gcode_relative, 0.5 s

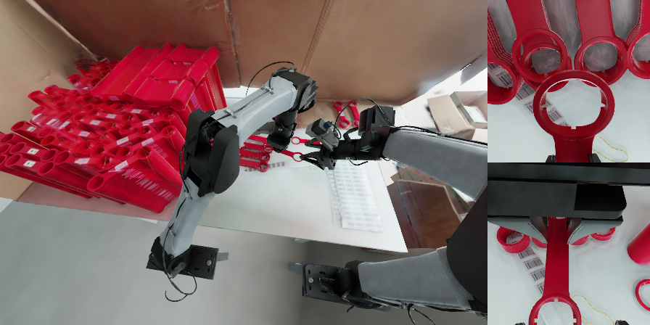R 359 -128 98, 30 77 -57, 94 -33 5, 54. L 379 -41 76, 0 1 -100, 94 -33 -1, 20. Camera 43 2 551, 48 13 -87, 13 -99 -8

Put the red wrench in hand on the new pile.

T1 G91 G1 X2.4 Y7.6 Z-4.5 A-0.2 B-0.1 C0.1 S51.7
T2 G91 G1 X-0.2 Y0.1 Z-1.1 A0.3 B0.2 C0.0 S16.3
